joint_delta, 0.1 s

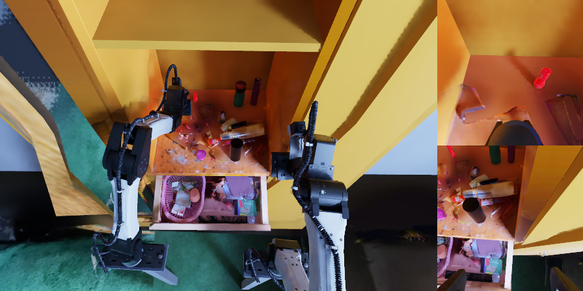R joints -3 48 62 -57 -7 -7, 245 -220 276, 74 10 -67, 13 -99 0, 75. L joints -11 124 84 8 -13 -9, 590 150 101, 85 5 -53, 7 -100 2, 19. Camera -127 -37 895, 54 2 -84, 5 -100 2

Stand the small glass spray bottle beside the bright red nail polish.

R500500500500500500501 L463585613433474484487
